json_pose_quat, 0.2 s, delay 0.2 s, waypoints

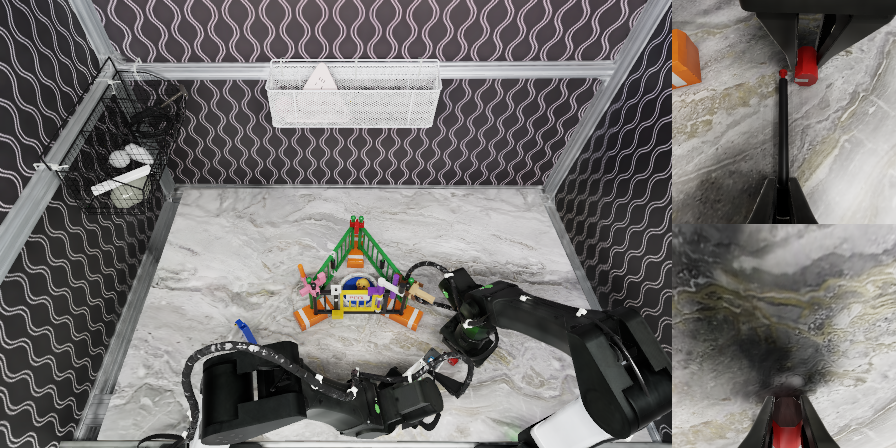R 216 -209 13, 0 1 -100, -75 -66 0, 19. L 149 -111 18, 51 -50 -70, -71 -70 -2, 11. Camera -125 56 891, 63 1 -78, 0 -100 -1
{"right": {"position": [0.216, -0.209, 0.013], "rotation": [0.004, -0.912, 0.410, 0.003], "gripper": 0.019}, "left": {"position": [0.149, -0.111, 0.018], "rotation": [0.143, 0.849, -0.357, 0.363], "gripper": 0.011}}

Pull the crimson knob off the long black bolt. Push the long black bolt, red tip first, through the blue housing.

{"right": {"position": [0.214, -0.210, 0.017], "rotation": [0.001, -0.912, 0.410, 0.002], "gripper": 0.009}, "left": {"position": [0.148, -0.111, 0.018], "rotation": [0.148, 0.849, -0.353, 0.366], "gripper": 0.001}}
